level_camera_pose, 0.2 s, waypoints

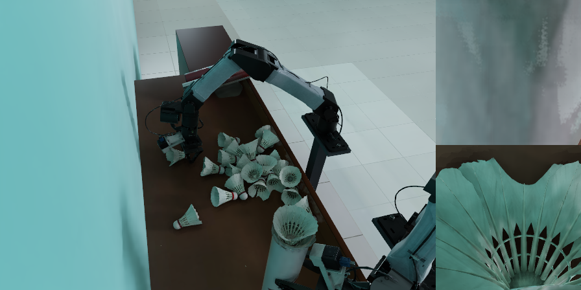R -112 853 879, -10 99 -6, -40 1 92, 74. L 139 625 315, -87 7 48, 48 -2 88, 66. Camera 875, 0 68 74, 100 0 0
R472713470490599494460501592074 L535656329413507548548498588066

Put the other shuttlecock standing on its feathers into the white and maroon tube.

R468713468491600496461500592073 L535656329413507548548498588059
